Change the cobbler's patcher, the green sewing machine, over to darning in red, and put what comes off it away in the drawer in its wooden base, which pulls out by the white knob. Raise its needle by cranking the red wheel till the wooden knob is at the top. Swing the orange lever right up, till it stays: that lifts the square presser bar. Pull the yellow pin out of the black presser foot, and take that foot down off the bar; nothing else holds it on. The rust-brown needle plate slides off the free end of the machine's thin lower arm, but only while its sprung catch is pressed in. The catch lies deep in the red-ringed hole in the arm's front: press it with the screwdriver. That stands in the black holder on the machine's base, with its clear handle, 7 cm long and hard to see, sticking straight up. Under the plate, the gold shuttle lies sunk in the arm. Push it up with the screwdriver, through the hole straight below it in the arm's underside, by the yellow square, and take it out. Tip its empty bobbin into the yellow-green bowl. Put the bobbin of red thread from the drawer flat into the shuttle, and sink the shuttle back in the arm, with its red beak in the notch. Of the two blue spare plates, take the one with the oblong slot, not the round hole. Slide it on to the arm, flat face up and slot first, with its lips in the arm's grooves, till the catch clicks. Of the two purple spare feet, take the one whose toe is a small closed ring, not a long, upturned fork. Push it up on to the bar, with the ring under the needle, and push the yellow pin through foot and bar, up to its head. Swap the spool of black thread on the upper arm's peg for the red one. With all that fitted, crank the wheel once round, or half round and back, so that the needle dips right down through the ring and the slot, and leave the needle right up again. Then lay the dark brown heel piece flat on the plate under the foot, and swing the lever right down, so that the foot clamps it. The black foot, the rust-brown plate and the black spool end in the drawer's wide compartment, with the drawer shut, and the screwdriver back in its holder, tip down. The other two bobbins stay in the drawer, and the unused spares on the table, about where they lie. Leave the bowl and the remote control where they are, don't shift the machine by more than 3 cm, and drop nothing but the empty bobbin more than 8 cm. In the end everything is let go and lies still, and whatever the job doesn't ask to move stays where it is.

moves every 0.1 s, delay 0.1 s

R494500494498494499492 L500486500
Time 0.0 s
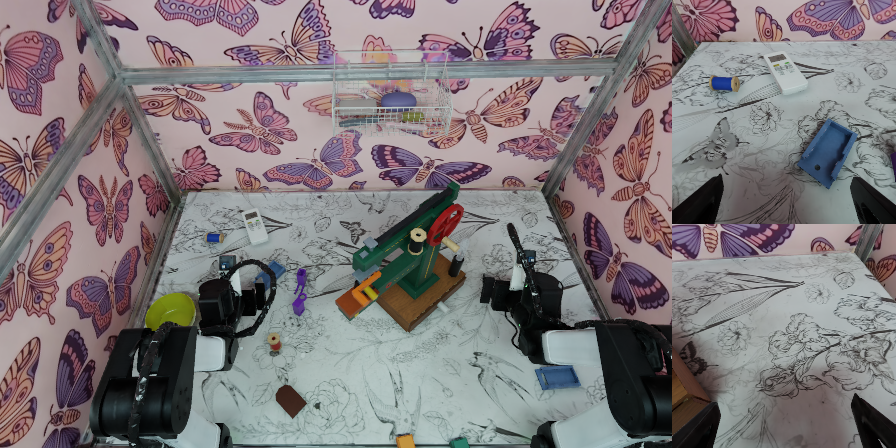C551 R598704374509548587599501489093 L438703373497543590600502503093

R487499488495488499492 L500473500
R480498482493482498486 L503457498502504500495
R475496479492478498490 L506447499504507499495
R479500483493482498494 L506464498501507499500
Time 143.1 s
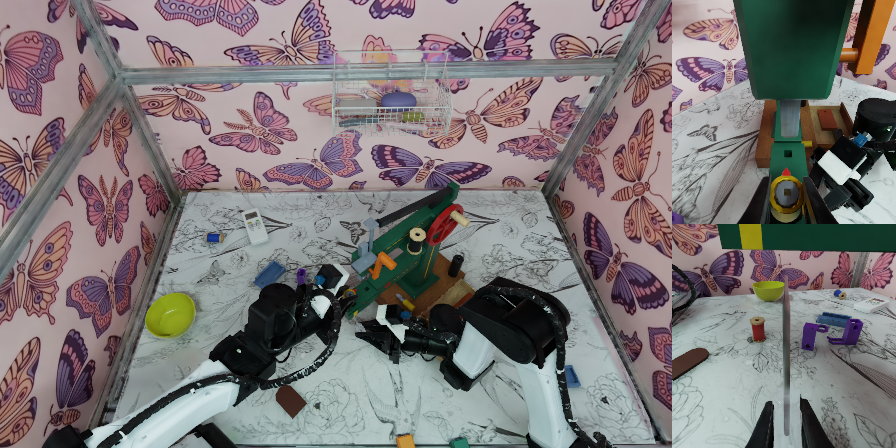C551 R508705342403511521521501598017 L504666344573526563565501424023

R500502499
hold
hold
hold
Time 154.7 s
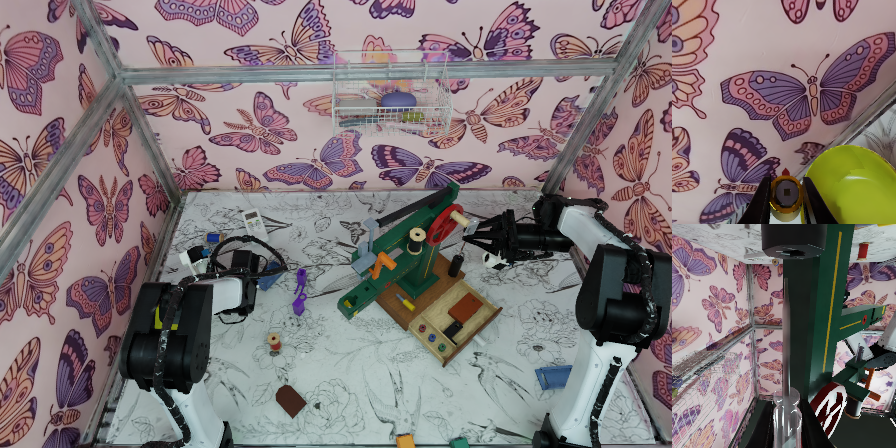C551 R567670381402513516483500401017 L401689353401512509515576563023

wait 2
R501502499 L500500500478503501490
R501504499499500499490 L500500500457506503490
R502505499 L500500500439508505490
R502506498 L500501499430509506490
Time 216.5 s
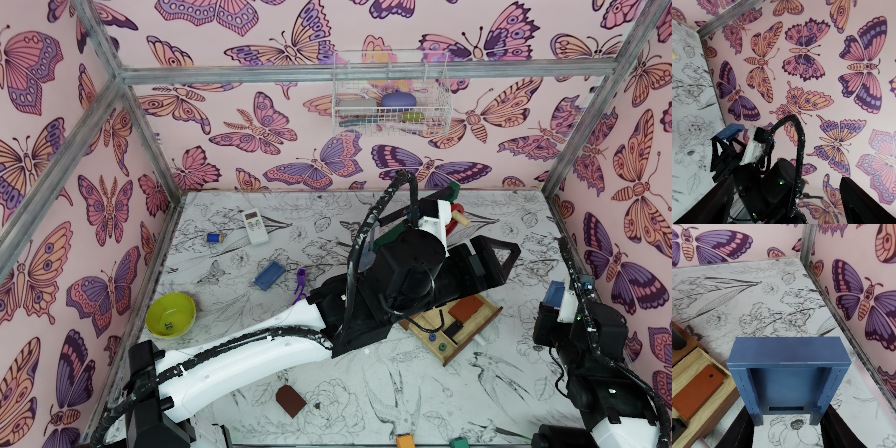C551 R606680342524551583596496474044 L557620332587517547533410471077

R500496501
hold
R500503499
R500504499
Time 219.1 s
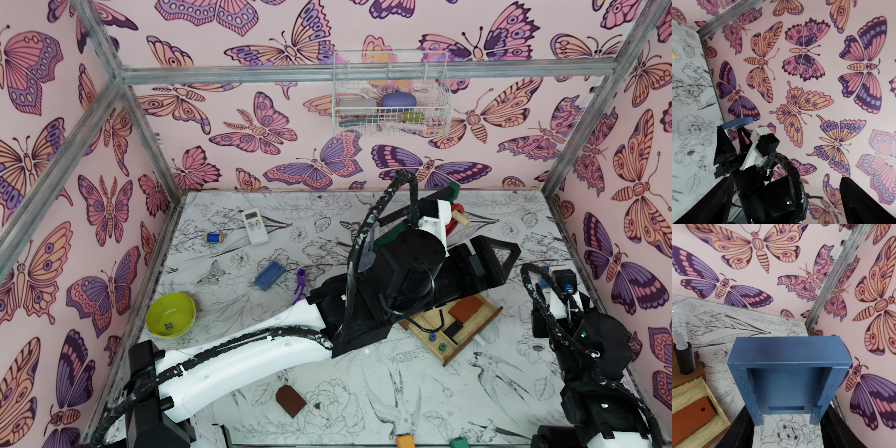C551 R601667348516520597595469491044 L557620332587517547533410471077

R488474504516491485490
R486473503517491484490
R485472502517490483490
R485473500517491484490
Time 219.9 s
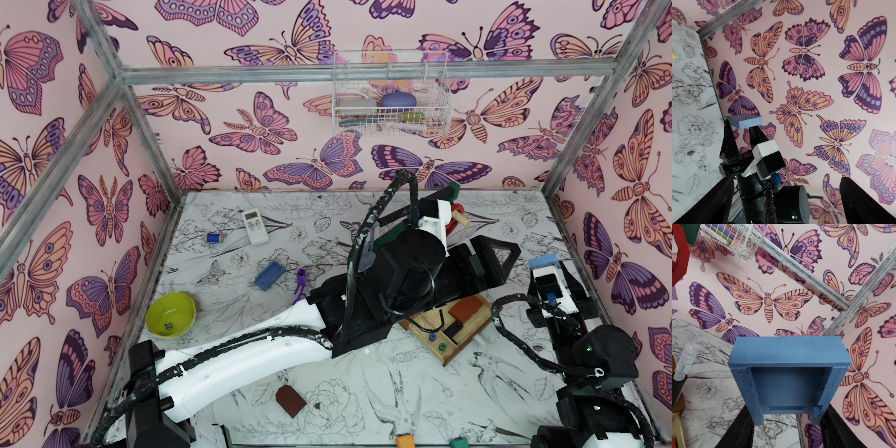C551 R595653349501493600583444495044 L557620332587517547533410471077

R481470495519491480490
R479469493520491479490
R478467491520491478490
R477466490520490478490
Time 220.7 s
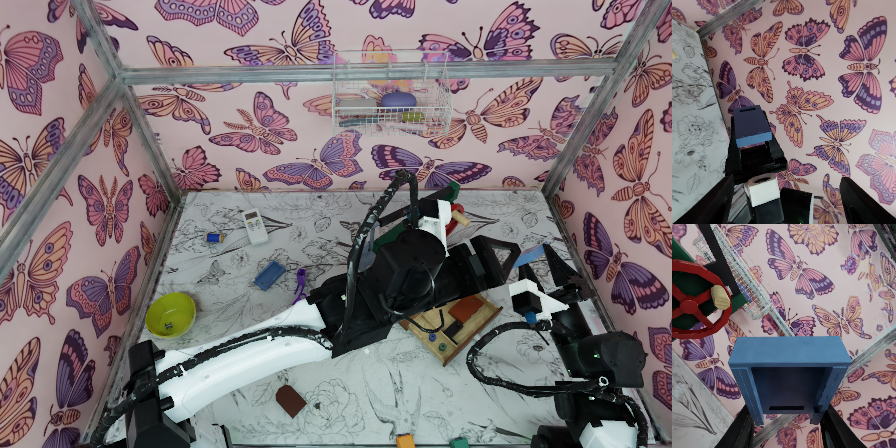C551 R583639348474470592558419490044 L557620332587517547533410471077

R483465487518493485490
R483466487517492485490
R482469488516492486490
R484472489514492487490
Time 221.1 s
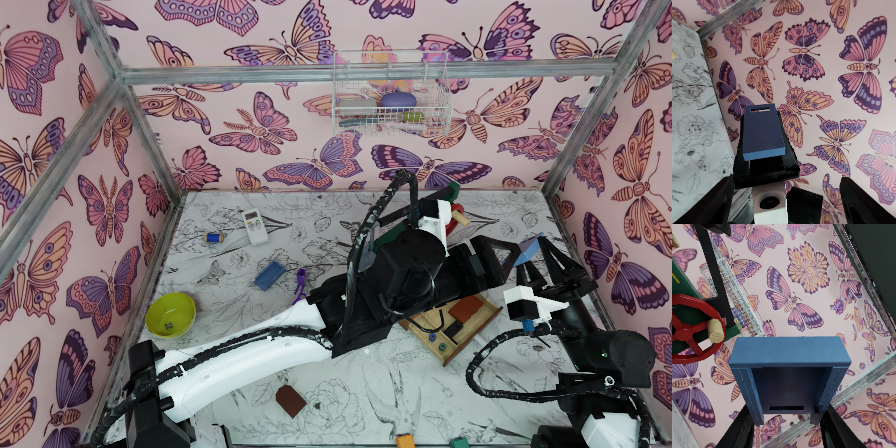C551 R578632346463463585548414483044 L557620332587517547533410471077

R486476489512493489490
R488480490510494490490
R489482491509495492490
R491485492508496493490
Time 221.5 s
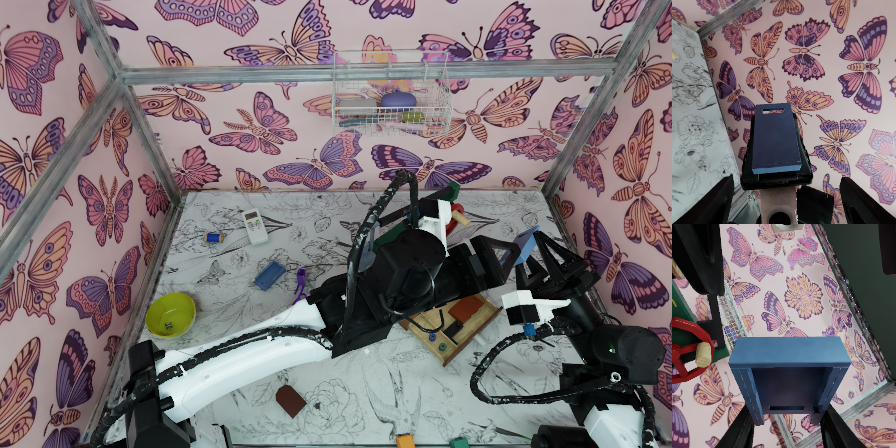C551 R574625344452459578540411478044 L557620332587517547533410471077

R494489494506497495490
R495490495505498495490
R495489496505498496490
R495488496505498495490
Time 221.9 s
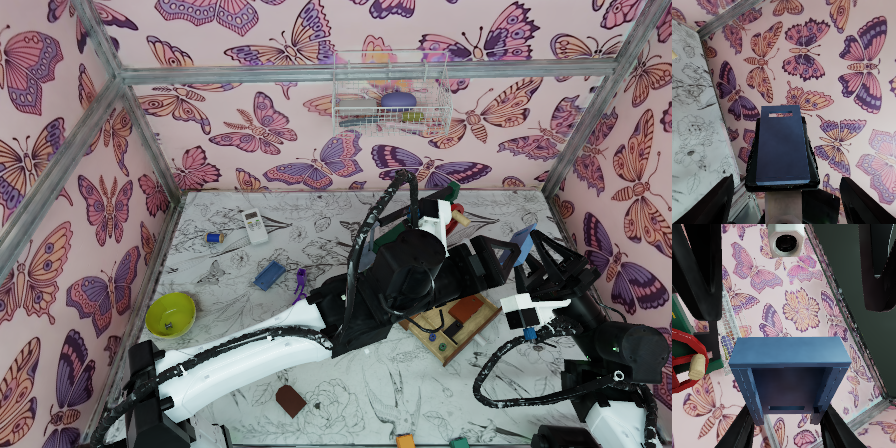C551 R571623342446458573536410475044 L557620332587517547533410471077

R496491497504498496490
R498494498503499498490
R500496499
R501497499
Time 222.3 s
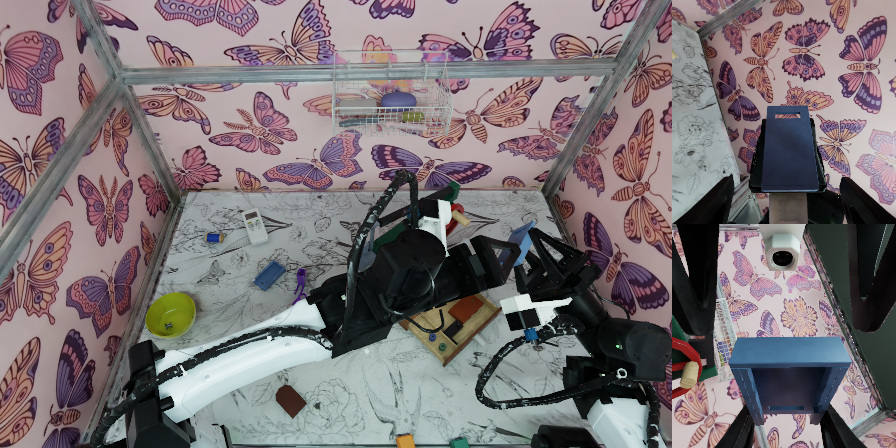C551 R569620341442458570533410473044 L557620332587517547533410471077

R501497499
R502497499
R502497499
R501497500
R501498500
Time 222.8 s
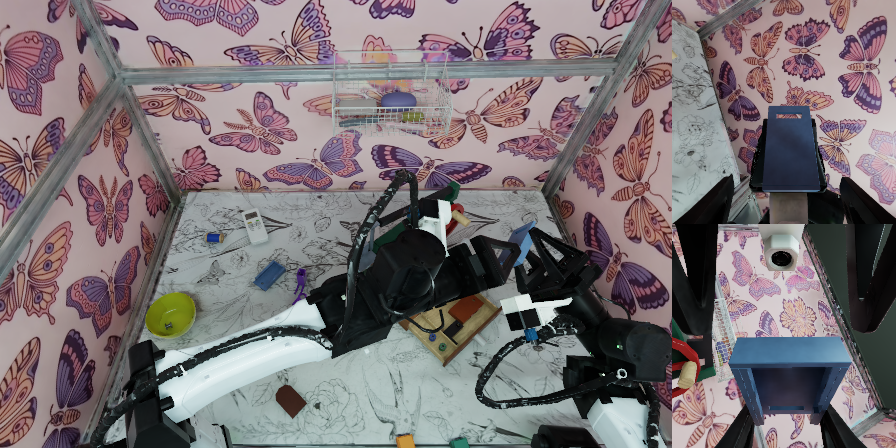C551 R569620341443457570533410472044 L557620332587517547533410471077

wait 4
L505499498499501500500
L509498496499502501500
L509499497
L510507500498501503500
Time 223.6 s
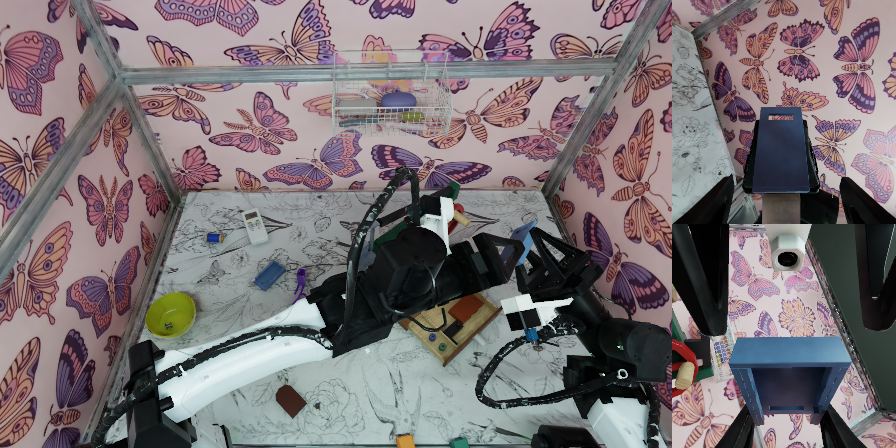C551 R569619341443457570533410471044 L558617331587514547530410470077

L510515503498501504500
L511517504498501505500
L510517504498501504500
L510513505498500503500
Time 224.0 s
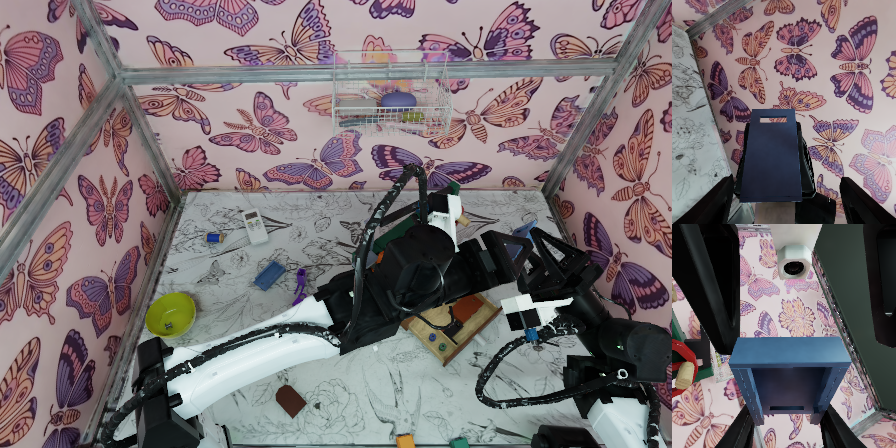C551 R569619341443457570533410471044 L560617331588514546530410470077

L509512506498500503500
L507510506498500503500
L504510505498500503500
L502510503498500503500
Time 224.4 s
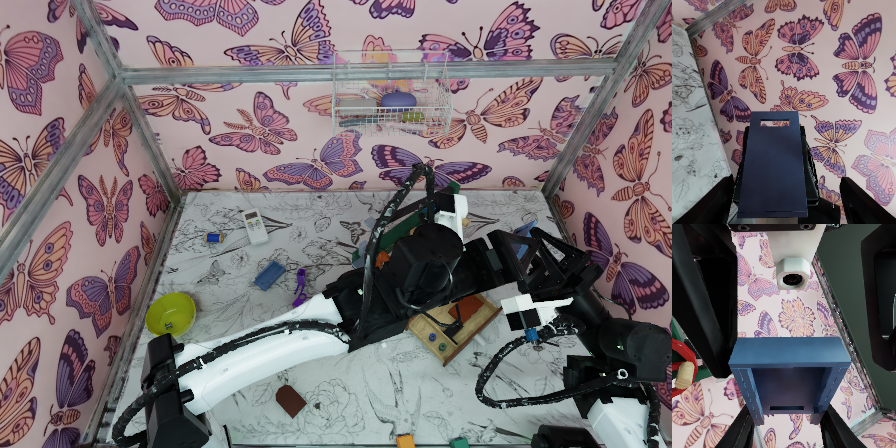C551 R570619341443457570533410471044 L562618332588514546531410470077

L502510502498500503500
L502511502498500503500
L502510502498500503500
L501509501
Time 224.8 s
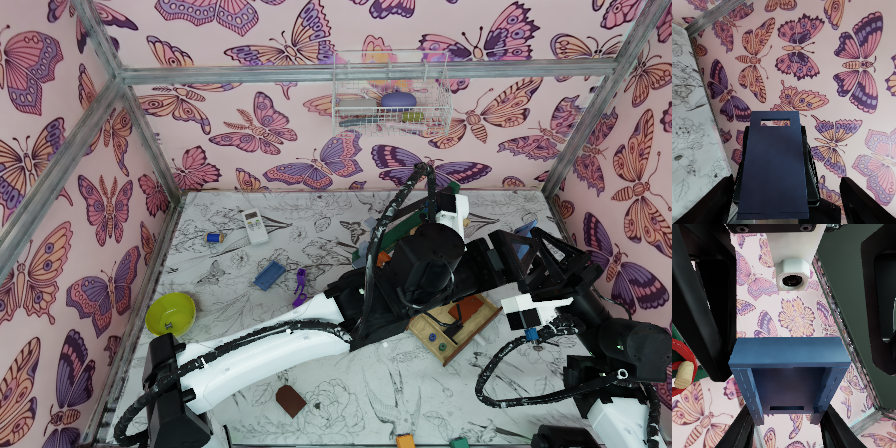C551 R570619341443457570533410471044 L563618332588515545531410470077

L500506501
L499502501
hold
hold
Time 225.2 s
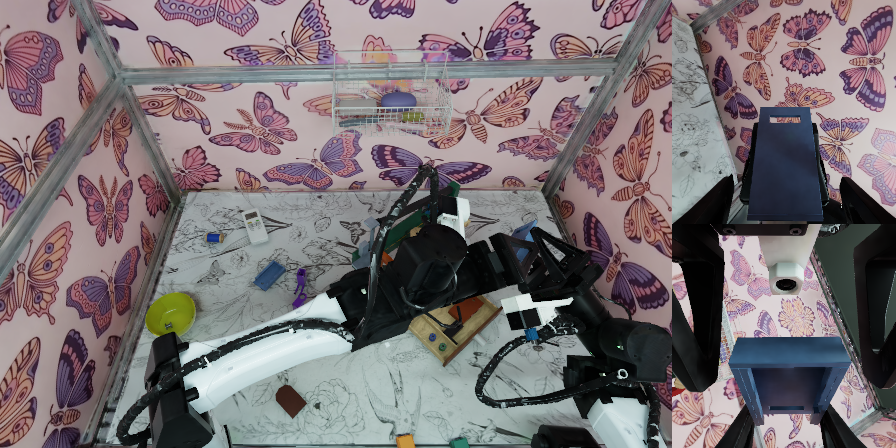C551 R570619341443457570533410471044 L563620332588518545533410471077

L499500501500499499460
L500499501500499499460
L500500501500500500473
L500499501500500499489
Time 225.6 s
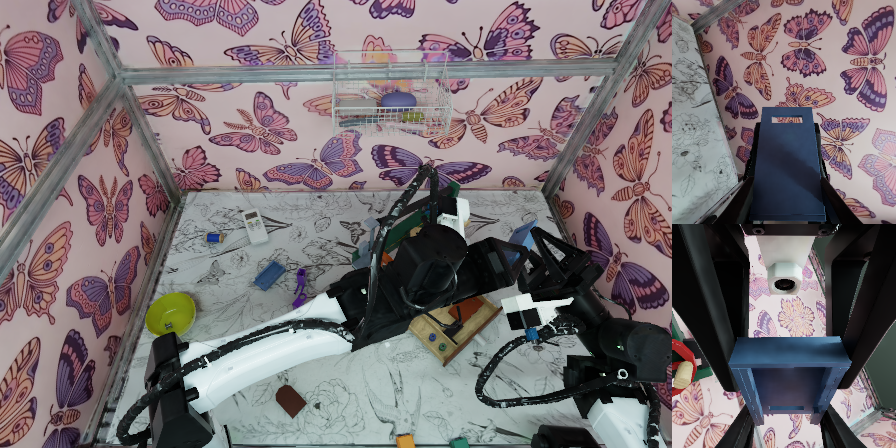C551 R570619341443457570533410471044 L563621332588518545533410471044

L500499501500500499489
L500499501500500499489
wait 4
R500501500500500500515
R500501500500500500515
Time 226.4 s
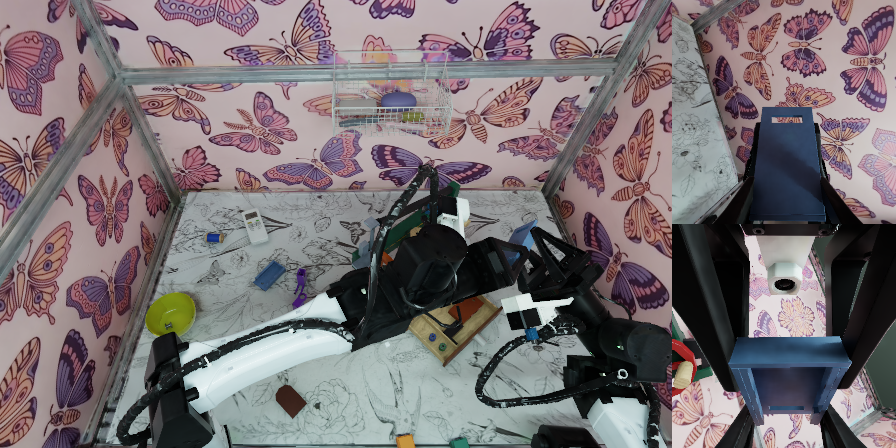C551 R570619341443457570533410471045 L563621333588518545533410471044

R500501500500500500512
hold
L500502498
L500502498
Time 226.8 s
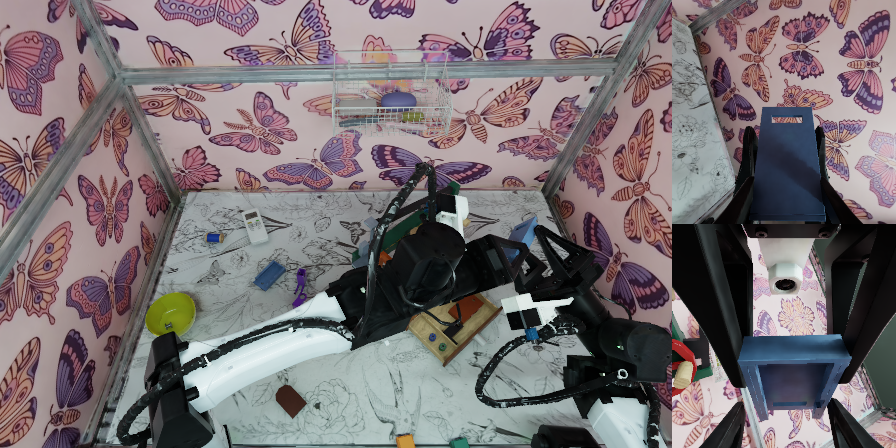C551 R570619341443457570533410471057 L563620333588517545532410471044

R507507490 L487502491501500502490
R515514480 L474501484502501503490
R512515481 L474497484502501502490
R505515478498494499500 L466494484506500504490
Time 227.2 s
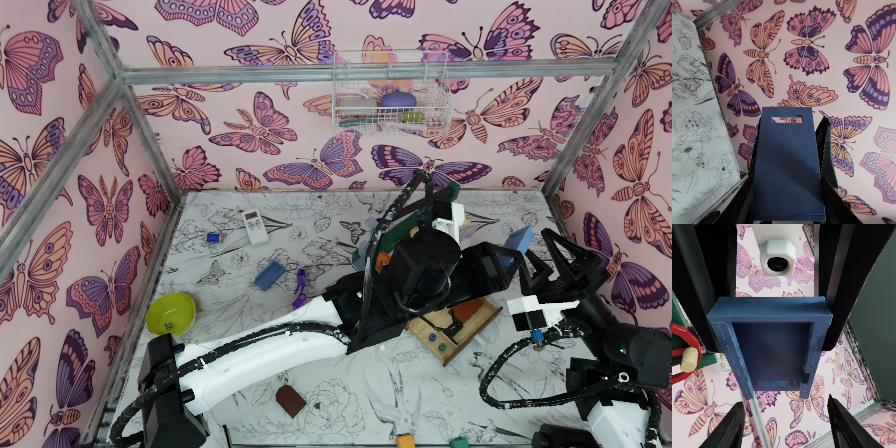C551 R575621340447457573532410471058 L560623331588519544533410472044

R498517477496488500500 L463498484510501507490
R499522484493489500500 L467506487509500509490
R493523486490486501500 L467509488510500510490
R487519485490483501500 L467511490510500511490
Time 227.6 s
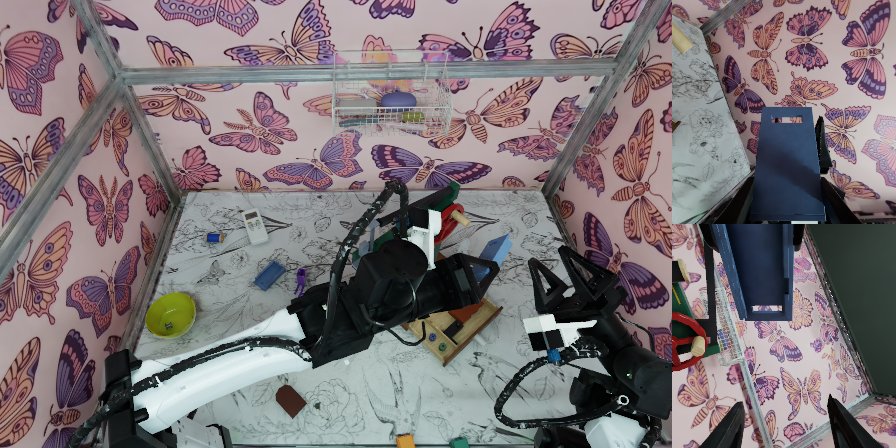C551 R578624334445457572534410472058 L551622327588519544536413466044

R485521487488483502500 L461519489511500514490
R487525491486484503500 L458520488512501516490
R488524494486485503500 L461518489512501515490
R489525495485486503500 L462520492512501515490
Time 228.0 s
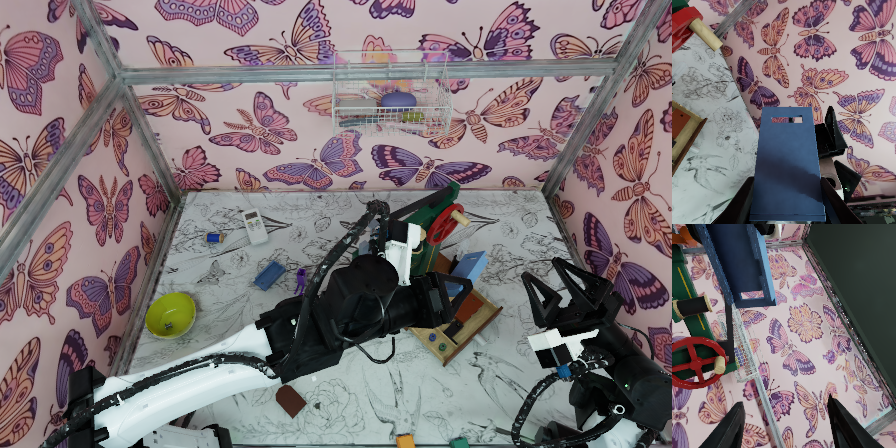C551 R575626331437460567538409481058 L542626324587523544542419459044

R488526496484486503500 L461523494511500516490
R484529494482483503500 L459529495511500518490
R481532494479481504500 L456530495512500519490
R485527496482485504500 L467523497509500515490
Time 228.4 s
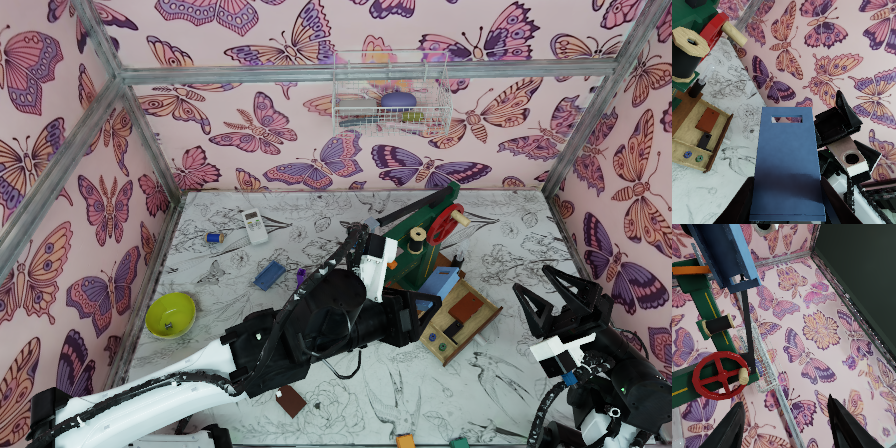C551 R572631329429466562541409497058 L530632320585529545551430449044

R483526495482485504496 L467525499509500516490
R482526494481484504500 L466528499510500517490
R483525495482485504500 L468528499508500516490
R481527496479484504500 L467527498508501516490
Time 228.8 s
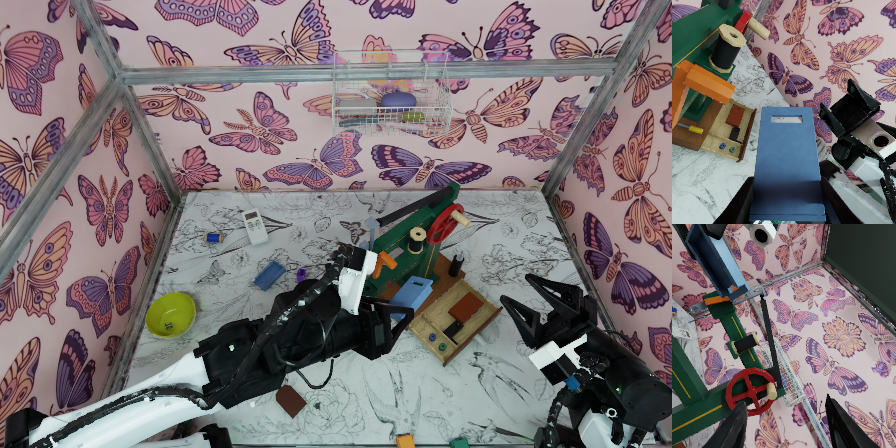C551 R567635327422471555543411514054 L521638319581534547558441443044

R479529496477482505500 L468525500509501515490
R475531496474480505500 L466530500509501516490
R474532496473479505500 L465532499509502517490
R475530496473481504500 L464534499509502517490
